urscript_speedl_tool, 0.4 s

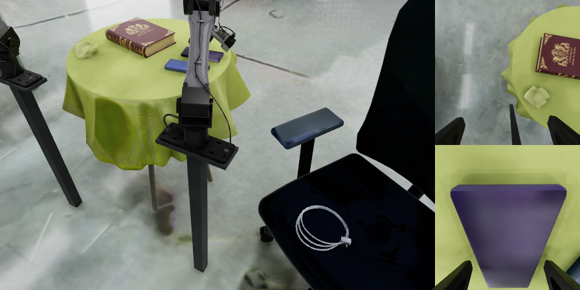R -51 588 1101, -19 98 5, -29 -1 -96, 83. L -578 290 1196, 24 87 44, 88 0 -47, 92. Camera 608, 1 70 72, 100 -2 0

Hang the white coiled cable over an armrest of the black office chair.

speedl(in_tool([0.119, 0.002, -0.104, -0.06, 0.01, 0.02]), a=5) # right
rq_move(25) # right
speedl(in_tool([0.000, 0.000, 0.000, 0.00, 0.00, 0.00]), a=5) # left
rq_move(0) # left
